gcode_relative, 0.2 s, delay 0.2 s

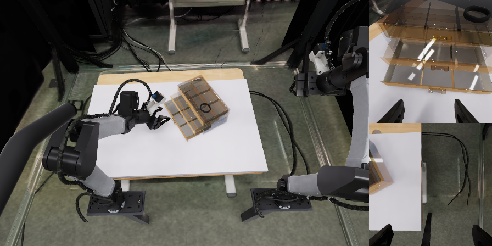R 275 -348 318, 47 2 -88, 1 -100 -2, 93. L 346 134 90, 44 -71 -55, -83 -55 4, 62. Camera -148 36 842, 51 1 -86, -2 -100 -2

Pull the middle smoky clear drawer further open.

T2 G91 G1 X0.3 Y-2.7 Z-3.2 A-0.1 B-0.3 C-0.7 S61.3
